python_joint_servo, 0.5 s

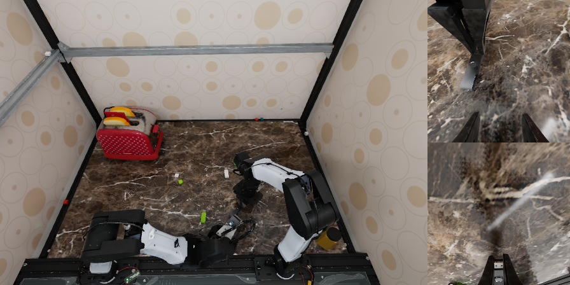R joints 22 95 56 -55 -7 69, 228 -187 37, -11 10 -99, -73 -68 1, 11. L joints -87 111 49 21 -34 -25, 119 -134 37, 60 -59 -54, -71 -70 -2, 46. Camera -147 -57 867, 65 -1 -76, -2 -100 0
right.servo_j([0.390, 1.657, 0.983, -0.964, -0.129, 1.205])
right.gripper.move(0.011)
left.servo_j([-1.512, 1.943, 0.860, 0.359, -0.597, -0.435])
left.gripper.move(0.046)

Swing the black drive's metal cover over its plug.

right.servo_j([0.399, 1.654, 0.937, -0.914, -0.125, 1.185])
right.gripper.move(0.000)
left.servo_j([-1.514, 1.953, 0.883, 0.352, -0.604, -0.438])
